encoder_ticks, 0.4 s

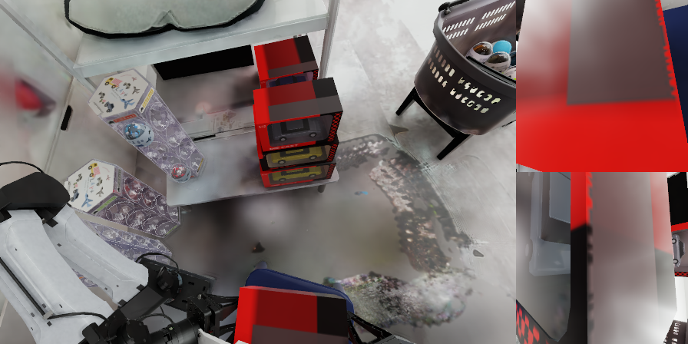R joints 113 49 22 -34 47 -14, 42 -90 395, 54 59 -59, 67 12 73, 50. L joints -125 49 28 -51 -42 -28, 4 115 392, 43 -57 -70, -89 -15 -43, 50. Camera 95 24 916, 36 22 -90, 26 -96 -13
3329,2609,2303,1666,2583,1892,50,628,2608,2362,1468,1565,1725,50

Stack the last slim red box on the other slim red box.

3221,2512,2356,1753,2437,1690,51,693,2580,2459,1469,1557,1783,50
